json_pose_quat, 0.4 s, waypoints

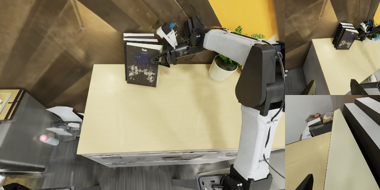R 480 -92 146, 6 93 -36, 96 -15 -25, 63. L 269 346 346, 66 -59 -46, -40 -80 44, 52. Camera 47 3 558, 51 -7 -85, -7 -100 4
{"right": {"position": [0.480, -0.092, 0.146], "rotation": [0.439, -0.671, -0.480, -0.356], "gripper": 0.063}, "left": {"position": [0.269, 0.346, 0.346], "rotation": [0.303, 0.852, -0.085, 0.420], "gripper": 0.052}}

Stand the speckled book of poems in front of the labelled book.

{"right": {"position": [0.481, -0.125, 0.159], "rotation": [0.428, -0.681, -0.471, -0.361], "gripper": 0.075}, "left": {"rotation": [0.302, 0.852, -0.085, 0.419]}}
